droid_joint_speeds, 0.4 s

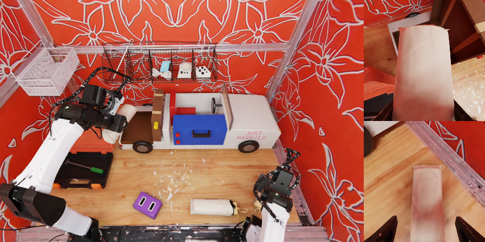R joints -32 40 22 -35 3 5, 180 -427 76, 49 -37 -79, -61 -79 0, 78. L joints -13 89 98 -65 4 6, 371 209 281, 54 -20 -82, -35 -94 0, 58. Camera -127 -54 874, 65 1 -76, 0 -100 -1

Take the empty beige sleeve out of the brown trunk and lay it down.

[-0.02, 0.04, -0.04, -0.03, -0.03, -0.03, 0.14, -0.25, -0.13, 0.08, -0.14, 0.05, 0.06, 0.81]
